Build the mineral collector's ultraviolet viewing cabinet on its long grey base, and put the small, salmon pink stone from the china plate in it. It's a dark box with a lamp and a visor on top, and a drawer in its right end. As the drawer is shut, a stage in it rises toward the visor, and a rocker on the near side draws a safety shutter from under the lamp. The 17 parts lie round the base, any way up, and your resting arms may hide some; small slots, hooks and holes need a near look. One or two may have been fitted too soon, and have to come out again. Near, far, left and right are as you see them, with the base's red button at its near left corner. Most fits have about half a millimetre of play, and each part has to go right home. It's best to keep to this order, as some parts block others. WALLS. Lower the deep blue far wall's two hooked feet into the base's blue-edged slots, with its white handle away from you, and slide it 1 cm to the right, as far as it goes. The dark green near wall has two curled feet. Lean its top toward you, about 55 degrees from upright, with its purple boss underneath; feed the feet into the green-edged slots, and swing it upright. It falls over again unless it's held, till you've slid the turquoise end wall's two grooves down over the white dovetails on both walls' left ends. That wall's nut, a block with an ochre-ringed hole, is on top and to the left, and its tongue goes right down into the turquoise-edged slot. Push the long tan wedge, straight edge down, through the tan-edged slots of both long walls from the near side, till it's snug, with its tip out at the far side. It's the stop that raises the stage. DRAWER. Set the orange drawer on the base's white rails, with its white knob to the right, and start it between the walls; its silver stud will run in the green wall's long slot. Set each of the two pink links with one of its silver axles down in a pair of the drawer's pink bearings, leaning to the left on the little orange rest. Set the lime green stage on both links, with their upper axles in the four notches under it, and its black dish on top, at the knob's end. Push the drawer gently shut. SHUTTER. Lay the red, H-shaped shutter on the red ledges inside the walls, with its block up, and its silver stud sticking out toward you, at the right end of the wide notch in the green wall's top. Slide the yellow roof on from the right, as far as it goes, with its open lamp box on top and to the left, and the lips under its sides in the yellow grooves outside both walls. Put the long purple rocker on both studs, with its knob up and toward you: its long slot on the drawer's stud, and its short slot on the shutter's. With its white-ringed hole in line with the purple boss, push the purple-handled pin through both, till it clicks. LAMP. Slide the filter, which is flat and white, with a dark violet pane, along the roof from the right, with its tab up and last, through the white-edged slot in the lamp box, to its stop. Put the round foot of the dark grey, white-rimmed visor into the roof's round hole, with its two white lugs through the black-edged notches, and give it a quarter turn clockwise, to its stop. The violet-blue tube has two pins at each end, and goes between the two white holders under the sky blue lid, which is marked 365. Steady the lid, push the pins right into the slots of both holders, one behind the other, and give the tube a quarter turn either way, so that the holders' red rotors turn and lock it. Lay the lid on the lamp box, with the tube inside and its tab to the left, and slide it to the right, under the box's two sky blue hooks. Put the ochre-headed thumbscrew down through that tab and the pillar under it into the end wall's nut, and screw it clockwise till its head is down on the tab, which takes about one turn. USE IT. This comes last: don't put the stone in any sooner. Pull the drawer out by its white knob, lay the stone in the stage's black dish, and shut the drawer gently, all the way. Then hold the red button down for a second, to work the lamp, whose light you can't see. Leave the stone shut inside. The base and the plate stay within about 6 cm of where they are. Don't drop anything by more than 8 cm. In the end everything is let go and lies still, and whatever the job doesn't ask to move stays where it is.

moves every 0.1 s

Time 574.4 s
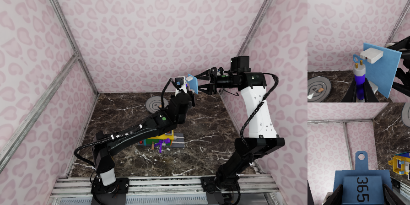C549 R548611372410531530528595486056 L537613367533503594590468470013

hold
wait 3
L500500500500499501490
L502499501
L503499502
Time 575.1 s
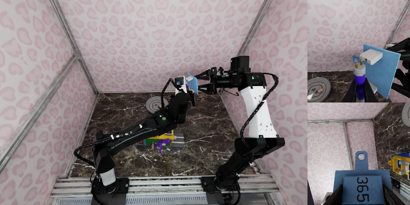C549 R548611372410531530528595486056 L537612367533503594590467470013

L504500502
L505504503
L504506502
L503507502
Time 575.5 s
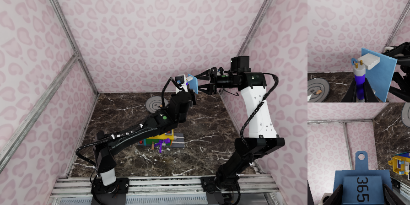C549 R548611372410531531528595486056 L538611367533502594589467470013

L502507501
L502507501
L502507501
L502506501
L502506501
L502505500
